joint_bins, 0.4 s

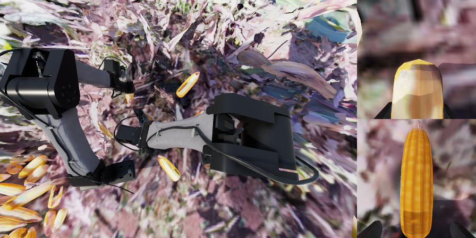R joints 71 107 55 -26 15 50, 148 59 155, 30 9 -95, 33 -94 2, 75. L joints -8 135 71 -4 6 -6, 447 170 59, 34 -15 -93, -10 -99 12, 48. Camera 48 -14 715, 24 -11 -96, -18 -98 7

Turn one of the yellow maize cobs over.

108 92 112 135 104 130 211 128 111 127 110 134 124 93
